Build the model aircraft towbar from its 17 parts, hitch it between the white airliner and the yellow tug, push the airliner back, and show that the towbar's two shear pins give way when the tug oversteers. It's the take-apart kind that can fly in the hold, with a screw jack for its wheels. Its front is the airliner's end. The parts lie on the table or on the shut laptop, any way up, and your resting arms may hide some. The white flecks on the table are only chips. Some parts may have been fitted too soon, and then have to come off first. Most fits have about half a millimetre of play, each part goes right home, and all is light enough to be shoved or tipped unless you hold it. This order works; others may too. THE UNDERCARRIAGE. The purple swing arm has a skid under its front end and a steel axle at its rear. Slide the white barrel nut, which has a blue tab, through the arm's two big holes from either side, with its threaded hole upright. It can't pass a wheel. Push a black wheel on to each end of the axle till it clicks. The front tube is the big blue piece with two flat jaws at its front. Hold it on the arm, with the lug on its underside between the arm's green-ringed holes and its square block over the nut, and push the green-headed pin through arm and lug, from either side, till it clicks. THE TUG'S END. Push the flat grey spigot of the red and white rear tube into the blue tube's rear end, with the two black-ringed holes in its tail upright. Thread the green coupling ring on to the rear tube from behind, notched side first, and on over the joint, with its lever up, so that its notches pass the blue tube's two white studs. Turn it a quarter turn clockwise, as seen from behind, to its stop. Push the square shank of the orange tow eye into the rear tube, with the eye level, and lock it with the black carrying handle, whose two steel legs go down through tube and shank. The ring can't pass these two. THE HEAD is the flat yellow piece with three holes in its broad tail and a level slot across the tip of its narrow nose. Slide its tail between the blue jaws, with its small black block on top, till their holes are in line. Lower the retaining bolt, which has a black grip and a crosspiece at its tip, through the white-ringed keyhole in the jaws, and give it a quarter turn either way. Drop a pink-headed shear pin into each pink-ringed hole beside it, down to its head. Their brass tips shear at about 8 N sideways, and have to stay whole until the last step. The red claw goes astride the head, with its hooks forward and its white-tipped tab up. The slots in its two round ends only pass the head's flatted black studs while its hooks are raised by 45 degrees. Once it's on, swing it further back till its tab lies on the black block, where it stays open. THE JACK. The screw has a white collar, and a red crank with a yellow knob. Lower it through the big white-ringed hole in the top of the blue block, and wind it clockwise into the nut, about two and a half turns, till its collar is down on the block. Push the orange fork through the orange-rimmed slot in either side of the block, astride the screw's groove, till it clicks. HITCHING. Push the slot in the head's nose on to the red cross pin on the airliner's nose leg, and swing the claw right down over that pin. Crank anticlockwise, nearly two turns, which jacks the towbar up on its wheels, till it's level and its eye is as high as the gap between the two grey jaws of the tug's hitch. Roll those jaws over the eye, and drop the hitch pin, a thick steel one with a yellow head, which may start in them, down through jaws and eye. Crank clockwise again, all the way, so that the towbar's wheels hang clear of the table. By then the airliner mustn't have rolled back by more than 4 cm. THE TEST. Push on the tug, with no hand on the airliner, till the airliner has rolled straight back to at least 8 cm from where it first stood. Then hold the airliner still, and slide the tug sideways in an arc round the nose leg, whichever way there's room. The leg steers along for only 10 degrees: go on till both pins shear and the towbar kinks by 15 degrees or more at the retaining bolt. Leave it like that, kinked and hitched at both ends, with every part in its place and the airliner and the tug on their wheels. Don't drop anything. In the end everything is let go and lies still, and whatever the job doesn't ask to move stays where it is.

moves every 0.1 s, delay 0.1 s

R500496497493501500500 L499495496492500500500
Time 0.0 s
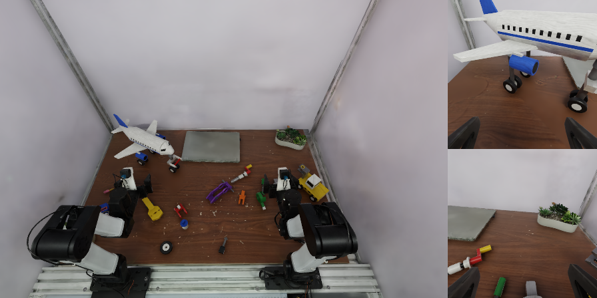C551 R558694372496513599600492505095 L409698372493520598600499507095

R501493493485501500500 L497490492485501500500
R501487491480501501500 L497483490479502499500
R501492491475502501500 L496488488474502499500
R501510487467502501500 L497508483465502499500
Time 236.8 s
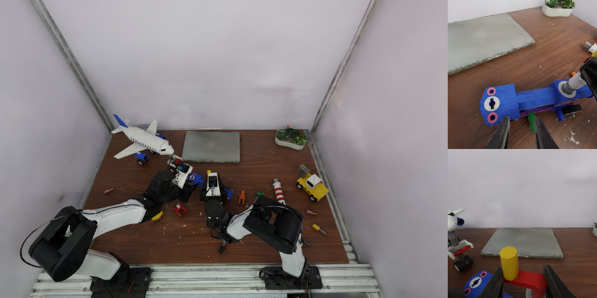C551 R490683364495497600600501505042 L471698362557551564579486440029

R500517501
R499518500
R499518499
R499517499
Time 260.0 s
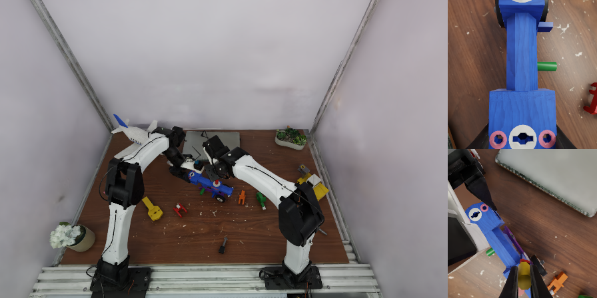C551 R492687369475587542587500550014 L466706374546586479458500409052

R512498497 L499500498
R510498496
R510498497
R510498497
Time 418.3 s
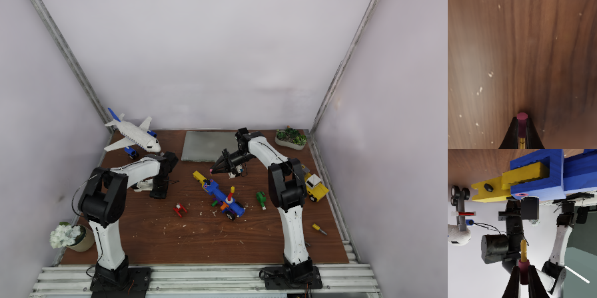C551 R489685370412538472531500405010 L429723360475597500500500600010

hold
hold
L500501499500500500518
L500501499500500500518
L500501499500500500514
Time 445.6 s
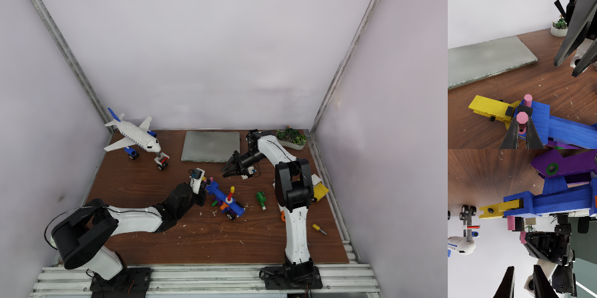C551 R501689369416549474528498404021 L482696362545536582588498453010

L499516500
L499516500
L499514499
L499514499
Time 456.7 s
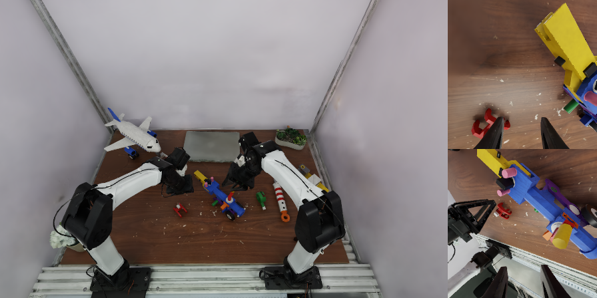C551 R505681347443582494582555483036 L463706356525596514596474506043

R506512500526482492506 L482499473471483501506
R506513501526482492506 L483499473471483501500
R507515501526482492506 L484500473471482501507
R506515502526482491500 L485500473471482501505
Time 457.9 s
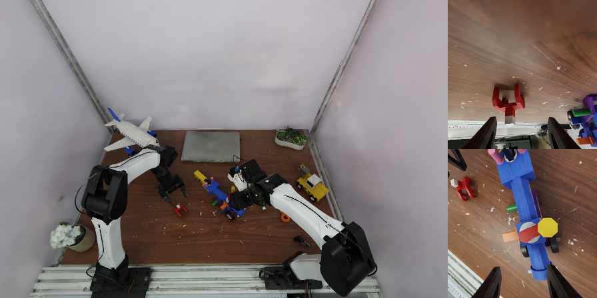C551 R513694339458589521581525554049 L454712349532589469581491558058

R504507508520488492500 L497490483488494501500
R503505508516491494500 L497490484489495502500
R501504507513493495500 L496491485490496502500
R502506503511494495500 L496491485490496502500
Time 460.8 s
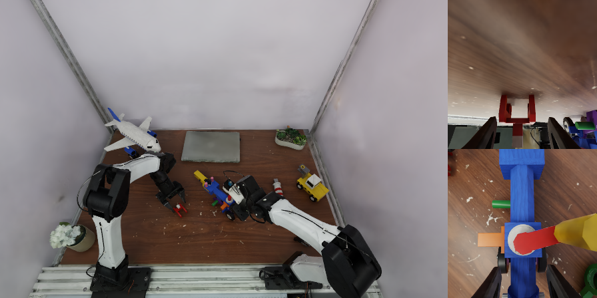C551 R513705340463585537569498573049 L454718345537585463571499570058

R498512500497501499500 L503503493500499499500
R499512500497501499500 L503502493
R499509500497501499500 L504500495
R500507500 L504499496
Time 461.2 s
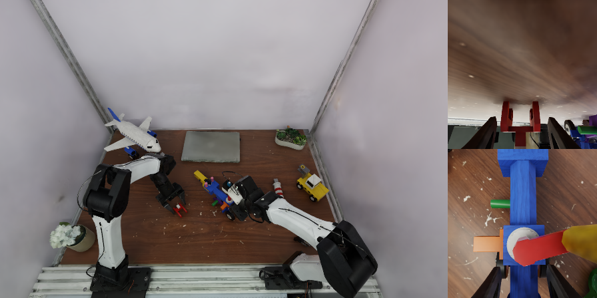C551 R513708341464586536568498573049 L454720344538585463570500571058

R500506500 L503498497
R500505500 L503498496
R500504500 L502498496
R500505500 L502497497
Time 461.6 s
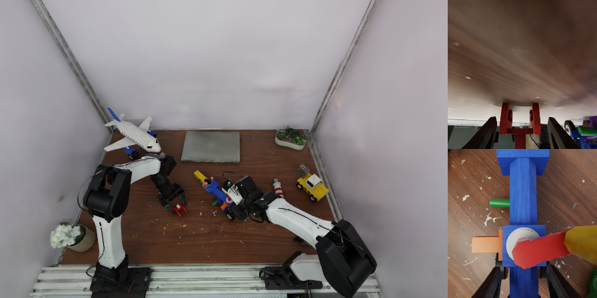C551 R513708341464586535568498573049 L454720343538585463570500571058

R500504500498502500465 L502496500501500500463
R500502500499501501464 L501495502502500500463
R500500500500501501481 L501496502502500500481
R500500500500501501487 L500497502501500500488
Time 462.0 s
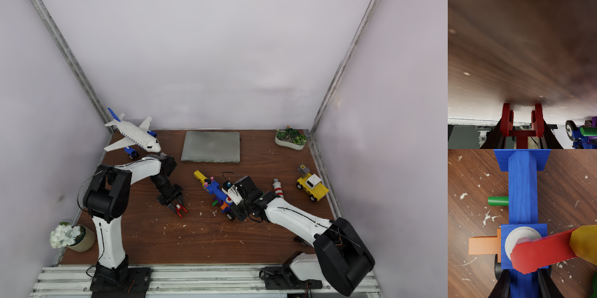C551 R513709340465587534569499572028 L455720342538585463570500571034

R500499500500501501487 L500499501500500500488
R500499500500500500487 L500500500500500500488
hold
hold
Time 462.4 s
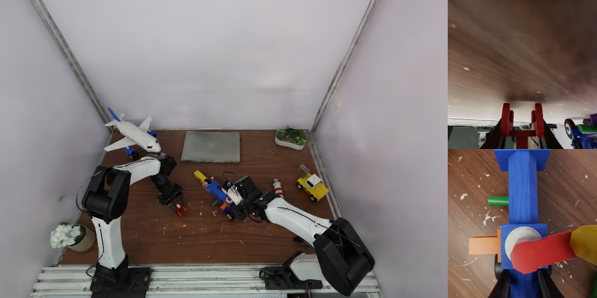C551 R513709340465587534569500572028 L455719343538585464570499571034

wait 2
L497485497498500503490
L494469494496500505490
L497456508502501511490
L501451522507502517490
L503460524509502518490
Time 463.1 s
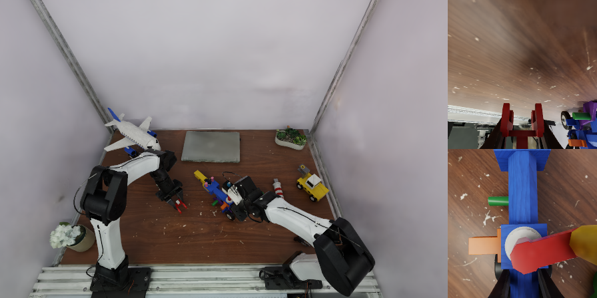C551 R513709340465587534569500572028 L456710346535587466570500571034

L500472518508501518490
L495485511504499518490
L495489513504499517490
L502485522509499519490
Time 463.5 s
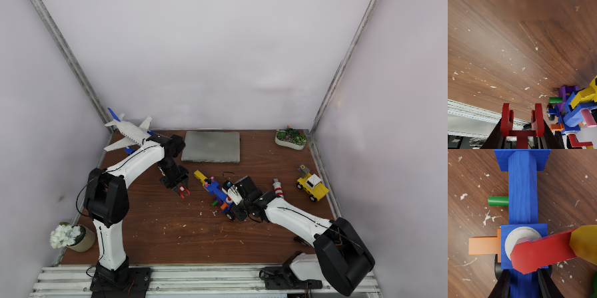C551 R513709340465587534569500572028 L460697353525594478572498570034

L507484529512498522490
L512488532515497524490
L513495532516496525490
L510507528515495525490
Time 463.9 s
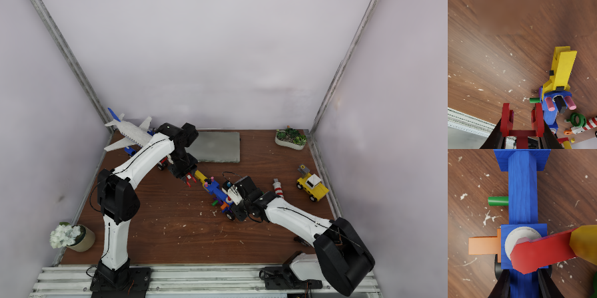C551 R513709340465587534569500572028 L468688363512599495572495569034

L508514526513494523490
L504517523511494521490
L498514519508495516490
L497514514507496513490
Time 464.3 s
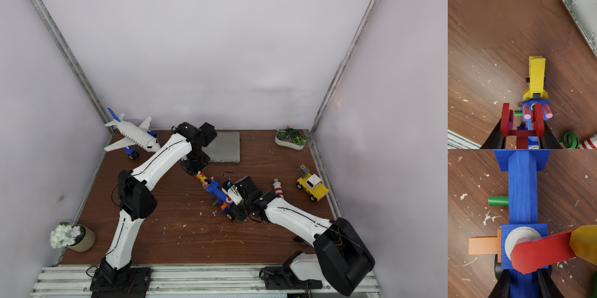C551 R513709340465587534569500572028 L475689369496600509571497571034

L498514510505497511490
L502515511505498510490
L504517510505499509490
L503517509504500508490
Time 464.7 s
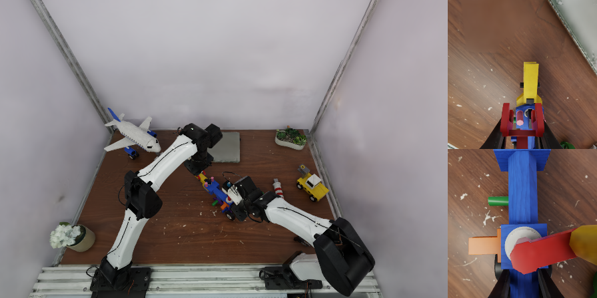C551 R513709340465587534569500572028 L477690371490598514569497572034

L502516509504500508490
L502516511504500507490
L504517512504500507490
L502515511504500506490
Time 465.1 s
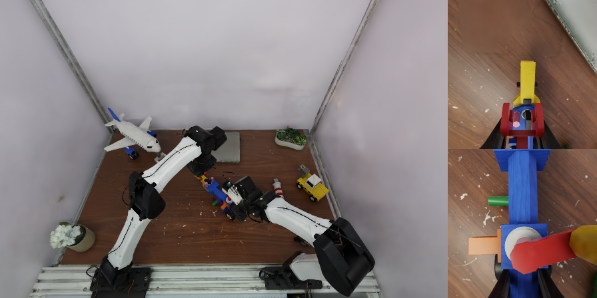C551 R513709340465587534569500572028 L478691371488598516569497572034

L500513510503500506490
L497512509502499505490
L497512509502499505490
L496512508502500505490
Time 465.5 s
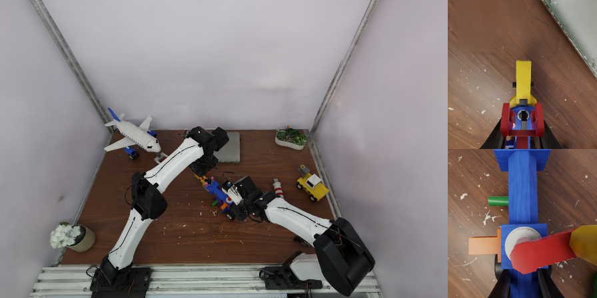C551 R513709340465587534569500572028 L480692372487598517569496572034

L496512508502500505490
L497511507501500505490
L497510505500500504490
L498505503
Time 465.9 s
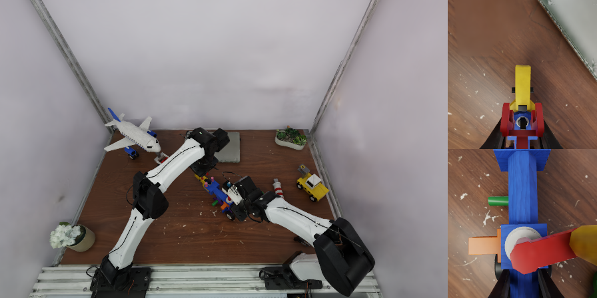C551 R513709340465587534569500572028 L479694373484597518569498572034

L498498500
L499494500
L500495499
L500495499
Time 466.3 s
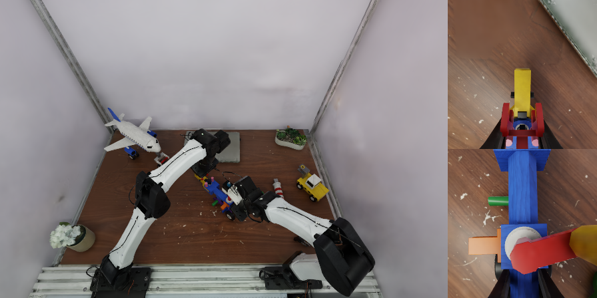C551 R513709340465587534569500572028 L479696374482597518569499572034

L500496498
L499497499
L500497499
L500497499
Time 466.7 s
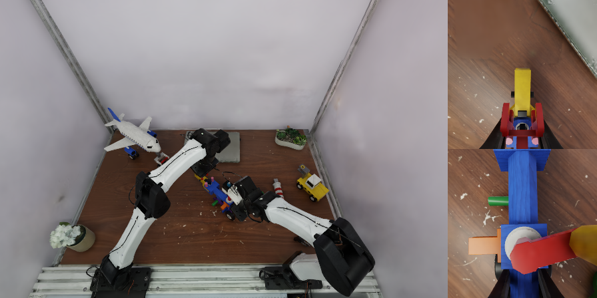C551 R513709340465587534569500572028 L479695374482597518569499572034

L500498499
L500497500
L500498500
L500498500
L501498500
L501498500
L501498500
L500498500
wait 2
L499500499502500496490
L498501500503500493490
L499501501505500490490
L504499508508500487490
L505503510507500487490
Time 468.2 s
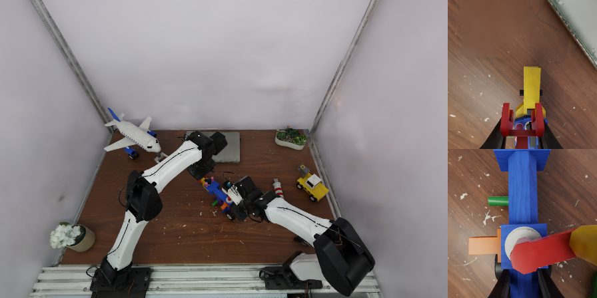C551 R513709340465587534569500572028 L476695371485597519569497572034

L506507510506500489490
L507510510504501492490
L507511509503501494490
L506508508502501495490
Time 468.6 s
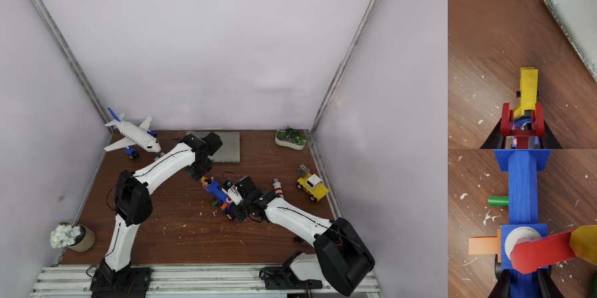C551 R513709340465587534569500572028 L477697372493597524568488572034

L503505506502500497490
L502502505501500497490
L501502504
L501502503
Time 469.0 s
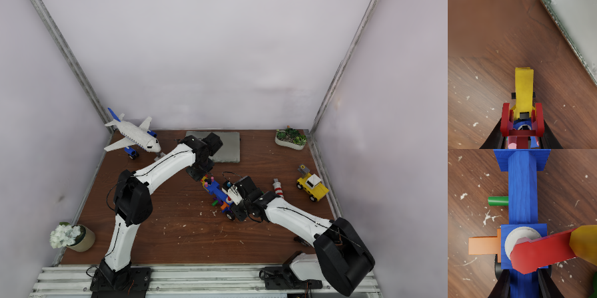C551 R513709340465587534569500572028 L477697373494597524568486572034

L501502503
L500502503
L500502501
hold
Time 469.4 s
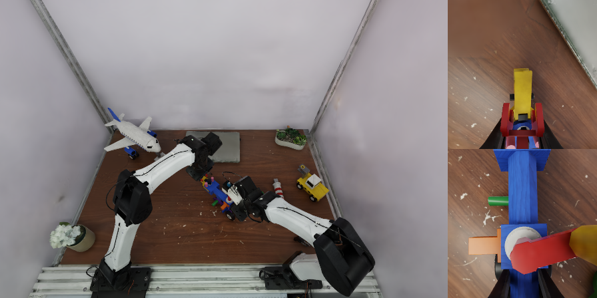C551 R513709340465587534569500572028 L477698373495597525568485572034

hold
hold
hold
hold
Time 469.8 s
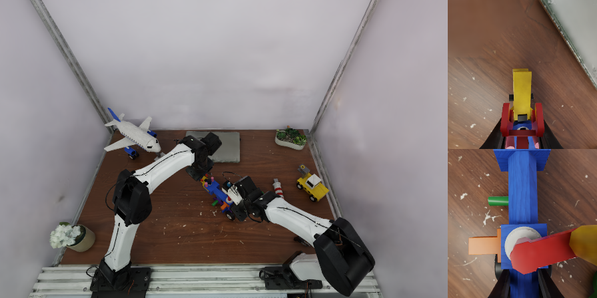C551 R513709340465587534569500572028 L477698373496597525568485572034

L500501500
L499502500
L500504500
L500504500
L500504501
L500504501
L500503501
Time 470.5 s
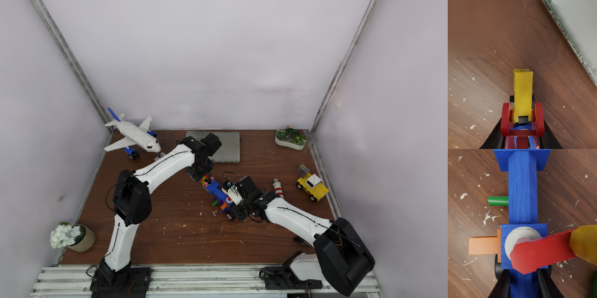C551 R513709340465587534569500572028 L477699373496597524568485572034

L501502501
L502501502
L502501503
L502501503
L503501503
L503502503499500502490
L503502502497500504490
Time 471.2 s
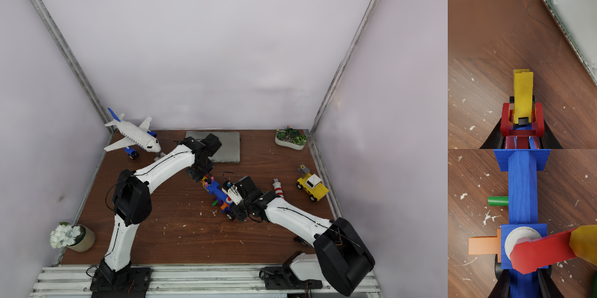C551 R513709340465587534569500572028 L477699373496597525568485572034

L502506501494500506490
L500515498490500510490
L497524495488500512490
L495525493487500513490
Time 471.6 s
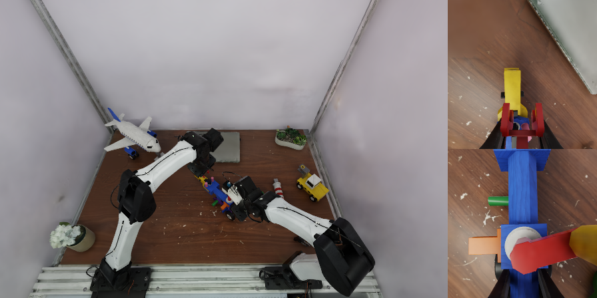C551 R513709340465587534569500572028 L480696376496597524568485572034

L493522493490500511490
L492519495493500508490
L491518495495500507490
L492519498496500506490
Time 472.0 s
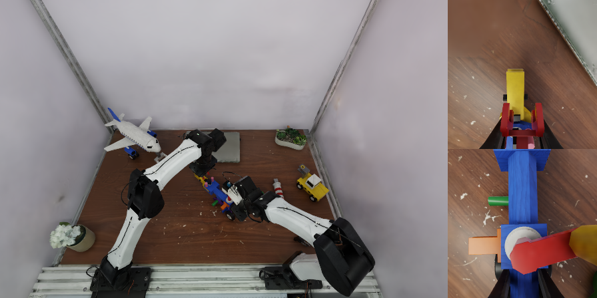C551 R513709340465587534569500572028 L479698376491598518569493572034

L492519499496500506490
L492518501497500505490
L492518502497500505490
L493518502498500505490
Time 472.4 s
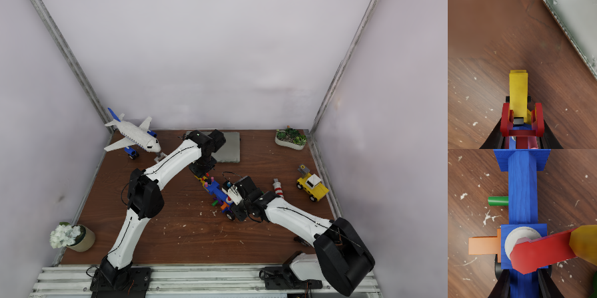C551 R513709340465587534569500572028 L479699375490598517569494572034

L493519503498500505490
L500500500500500500490
hold
hold
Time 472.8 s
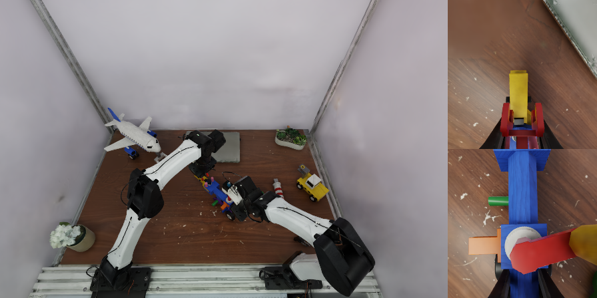C551 R513709340465587534569500572028 L478699375490598517569494572034

hold
L501500500502499500490
L501499500504499499490
L501498499505499498490
L500498498506499497490
L499498499506499496490
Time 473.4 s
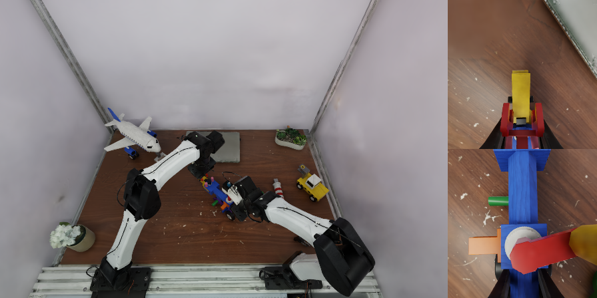C551 R513709340465587534569500572028 L478699374491598519569493572034

L499498499507498495490
L502497502506499496490
L502499503504499497490
L503501503503499499490
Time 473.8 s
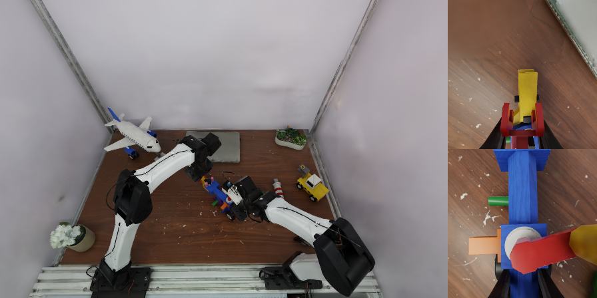C551 R513709340465587534569500572028 L476698373494597523569487571034

L501504501
L500504500
L500503500
L500503500
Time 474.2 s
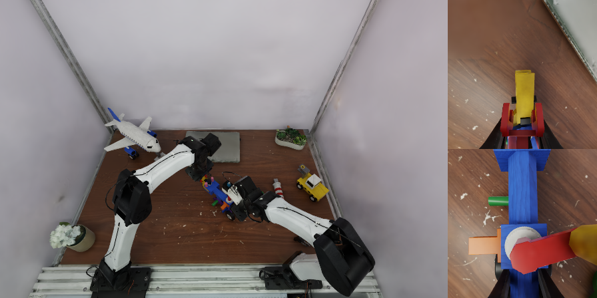C551 R513709340465587534569500572028 L477700373495597524569486571034

hold
L501502501
hold
hold
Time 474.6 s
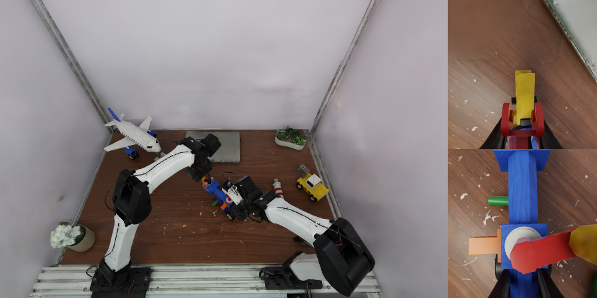C551 R513709340465587534569500572028 L477700373495597524569486571034

hold
hold
hold
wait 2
L499501500
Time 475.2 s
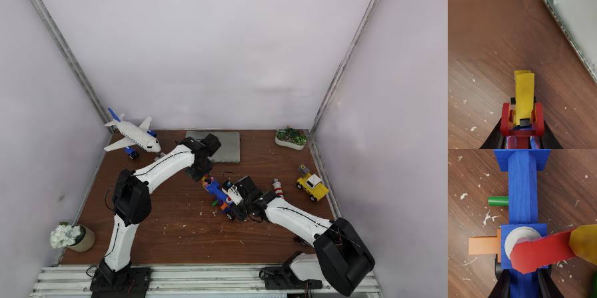C551 R513709340465587534569500572028 L477700373495597524568485572034

L498501500
L498501500
L498501500
hold
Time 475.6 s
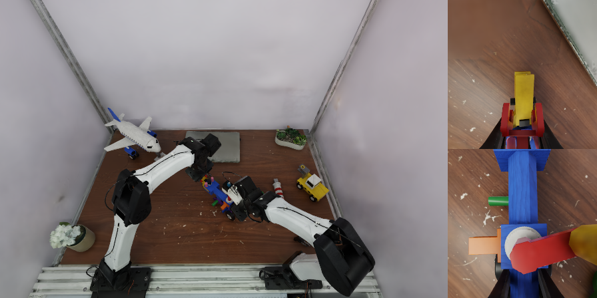C551 R513709340465587534569500572028 L477700374495597525568485572034

hold
L501501500
L502501500
L504501500
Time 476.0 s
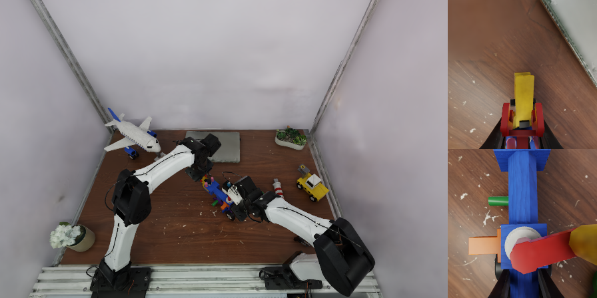C551 R513709340465587534569500572028 L476700374494597526568485572034

L505501500
L506502501
L507502501
L506503501497501501490
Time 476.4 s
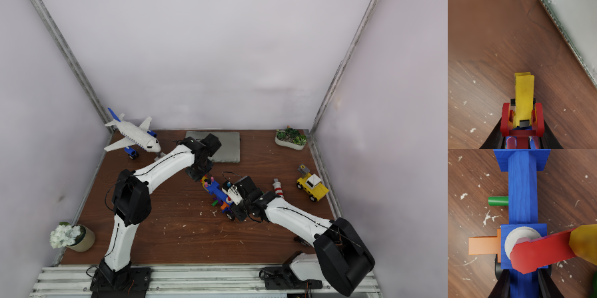C551 R513709340465587534569500572028 L476699374494596526568485572034

L505505500496501502490
L505507500494500504490
L503511498492500506490
L502512497491501507490
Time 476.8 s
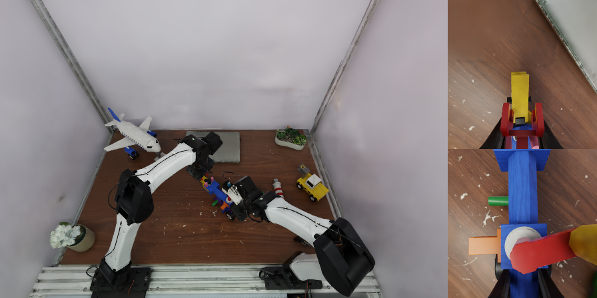C551 R513709340465587534569500572028 L478698375493597525568486572034

L500512495490501508490
L499511494491501507490
L499511493491501507490
L498512492492501505490
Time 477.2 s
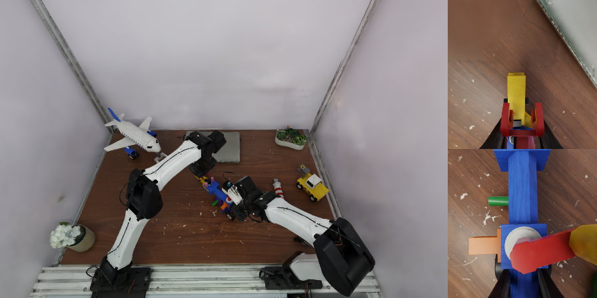C551 R513709340465587534569500572028 L478699376489597520568493573034

L498512494494501504490
L498511494495501503490
L499511495495501503490
L500511495496501502490
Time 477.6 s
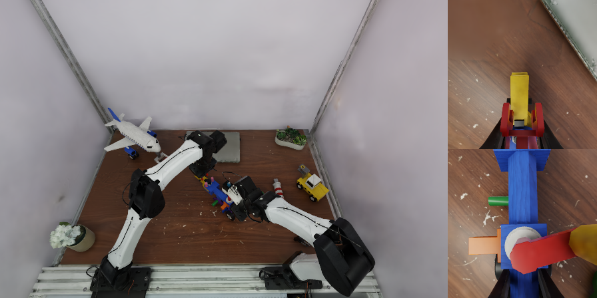C551 R513709340465587534569500572028 L478699375487597518568496573034

L500511496496501502490
L501511497496501502490
L501511497496501502490
L501510497496500502490
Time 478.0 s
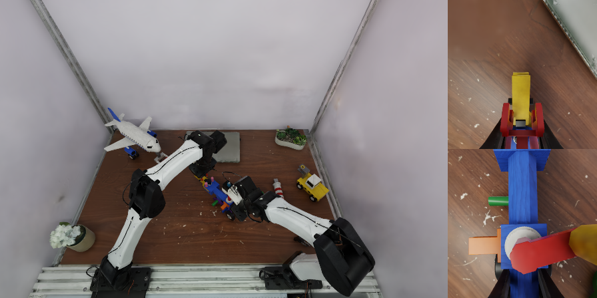C551 R513709340465587534569500572028 L478699375486597518568497573034

L500510497497500501490
L500500500500500500490
hold
hold
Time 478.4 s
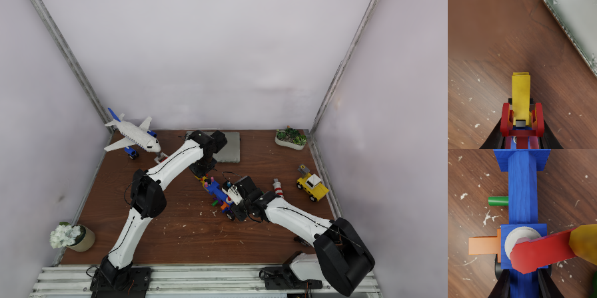C551 R513709340465587534569499572028 L478699375485597517569497573034

hold
L500500500
L499499500500500498490
L500499498501500497490
L500498496501500496490
L501498494501500496490
L500499493501500496490
L499500493500500497490
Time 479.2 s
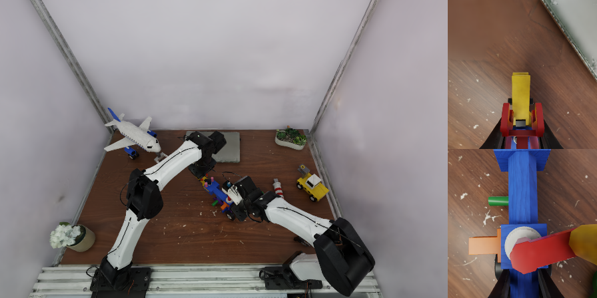C551 R513709340465587534569499572028 L478699375488597520568494573034

L499500493
L500501494
L500502494
L500502494
